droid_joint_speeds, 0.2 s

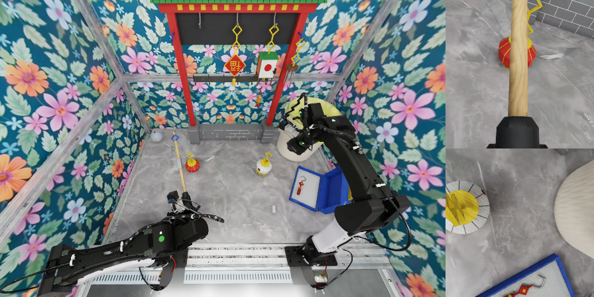R joints 8 97 109 -76 2 -33, 389 -256 262, 41 2 -91, 60 -76 25, 31. L joints -72 40 26 -44 -65 -71, 191 215 157, 93 8 -36, 17 -96 23, 24. Camera -46 62 799, 62 0 -78, 0 -100 0

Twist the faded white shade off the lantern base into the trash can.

[0.14, 0.42, 0.26, -0.20, -0.44, -0.38, 0.66, 1.55, 0.78, -0.07, 0.93, 0.89, 0.58, 1.00]
